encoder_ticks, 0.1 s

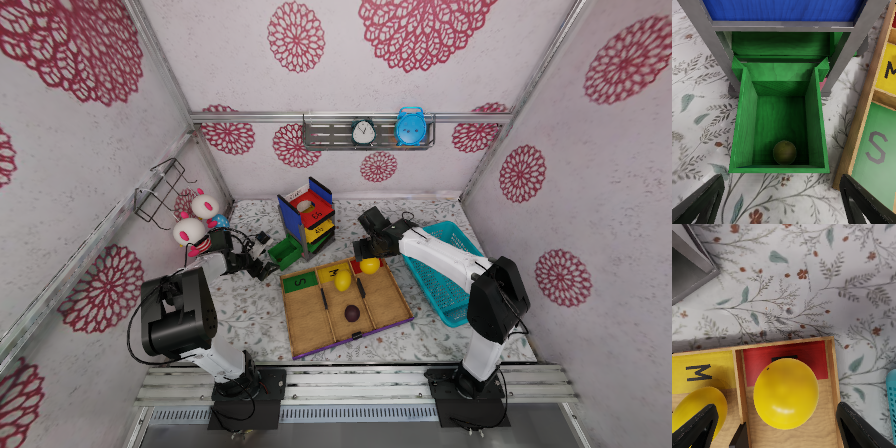R joints 35 109 88 -47 7 25, 376 -62 119, 39 10 -92, 18 -98 -3, 89. L joints 17 99 54 -20 41 53, 377 307 73, 49 -53 -69, -73 -68 0, 91. Camera -61 61 800, 64 0 -77, -1 -100 0
2452,3291,3052,1515,2127,2329,89,2238,3174,2659,1817,2510,2655,91

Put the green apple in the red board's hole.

2427,3276,3166,1362,2124,2275,89,2238,3174,2659,1817,2510,2655,92
